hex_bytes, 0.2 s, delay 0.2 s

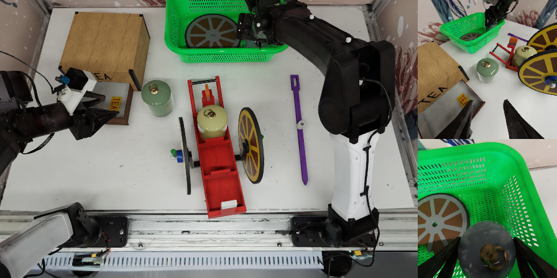R 150 612 563, 10 79 60, 99 0 -16, 80. L -248 547 281, 67 55 51, 62 -3 -78, 47. Camera 700, 0 94 34, 100 0 0

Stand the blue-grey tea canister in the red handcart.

90280A6A583A8A483034F80080080080080080077C
